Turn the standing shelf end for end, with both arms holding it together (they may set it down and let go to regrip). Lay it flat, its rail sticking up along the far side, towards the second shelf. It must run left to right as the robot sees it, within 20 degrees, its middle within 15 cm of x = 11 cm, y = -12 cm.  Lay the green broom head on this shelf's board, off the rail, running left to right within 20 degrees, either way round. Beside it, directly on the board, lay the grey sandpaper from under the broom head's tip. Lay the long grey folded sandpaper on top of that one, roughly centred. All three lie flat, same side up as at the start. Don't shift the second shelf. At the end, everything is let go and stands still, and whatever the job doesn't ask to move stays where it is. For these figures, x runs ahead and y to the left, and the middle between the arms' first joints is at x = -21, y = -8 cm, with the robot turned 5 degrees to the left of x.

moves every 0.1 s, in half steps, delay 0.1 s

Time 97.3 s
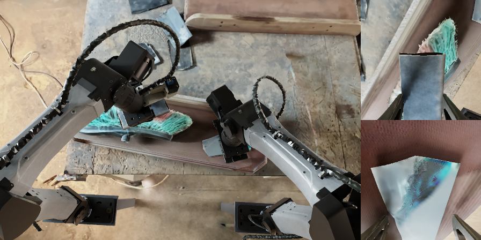C574 R533685285499600498527499404083 L477662301522597508538499407050

R573428479504470497500 L554498483501498504490
R579438474499464496500 L564496483503498505490
R584440471499462496500 L571498480503496505490
R586440469500458498500 L571500478501496506490
R583438467502456498500 L569502478501494506490
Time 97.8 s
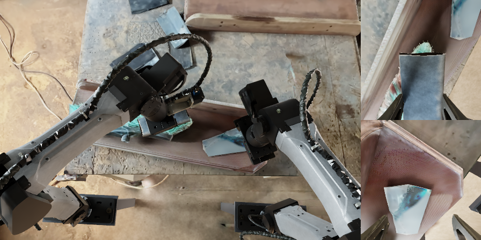C574 R546677283498600500537501407083 L490662297521597507533499406050

R583440465500454498500 L569500480501494506490
R556450473500462498500 L542502488501494506490
R552448475502462498500 L542504488501494506490
R558446474502460498500 L550508486501496506490
R574440473504460497500 L566510485503498505490
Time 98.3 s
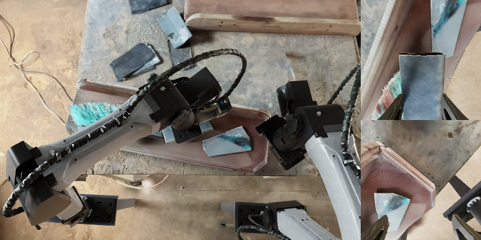C574 R560671279498600498553499415083 L505662292521598506531499405051

R555448479504466499500 L548510486
R546450477504464497500 L545516489501500504490
R548452476502462498500 L550518494502500502490
R560446474504462499500 L569524497502502502490
R545452479506470499500 L550522494
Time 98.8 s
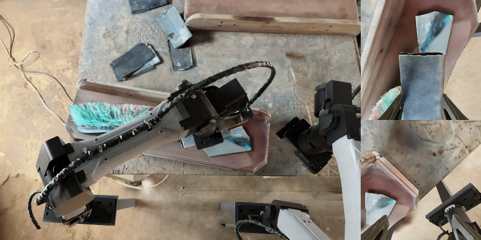C574 R572665276498600498564500424083 L518665288520598505527499404051

R529458482504470497500 L548532497502502500490
R517464484504472497500 L546538505504502497490
R522462486504478497500 L557544511503504495490
R518466488504484497500 L547536513504502497490
R510472490504488497500 L539534511504504497490
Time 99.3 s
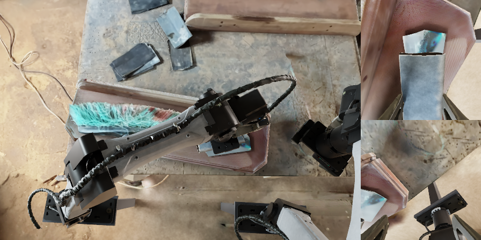C574 R579661274498600499573500431083 L528673287520598503523499403051

R503476493504490499500 L533526510505504495490
R501478494504494499500 L531526512505504493490
R501478494504496499500 L527522511503504495490
R499478496504496497500 L516520509
R499480496 L509514506
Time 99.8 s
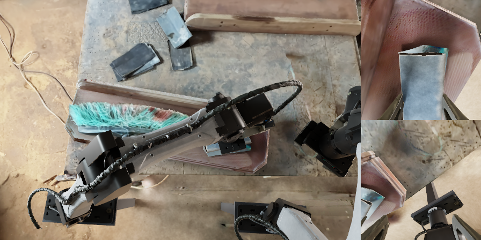C574 R579660273498600499575500434083 L533679288522597504522499402051

R499486496 L507514505
R499492496 L505518503
L500520502
L498526500
L493532497
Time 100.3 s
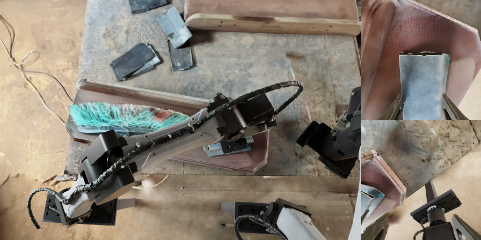C574 R579658273499600500576500435083 L535680289524597505521500402051

L494530499
L493532497
L496530499
L494528499
L493524497
